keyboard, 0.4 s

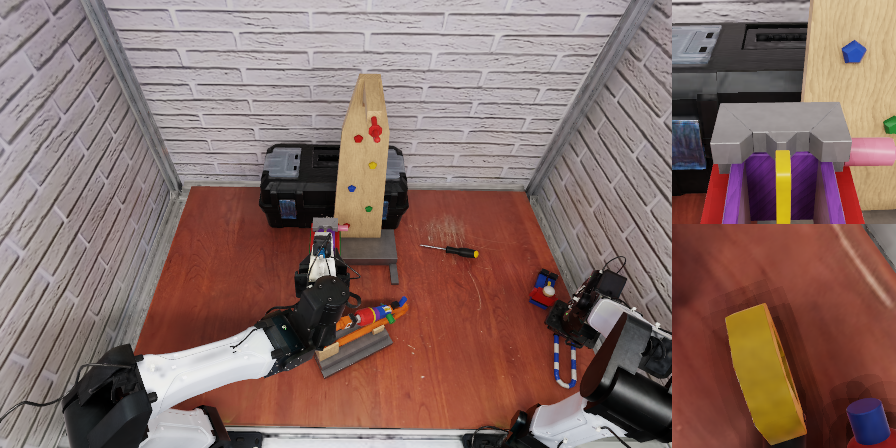R 559 860 375, 22 93 29, 80 0 -60, 27. L -16 636 434, 3 16 99, 100 0 -3, 42. Camera 887, 1 78 63, 100 -1 0

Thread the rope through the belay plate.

L> x42
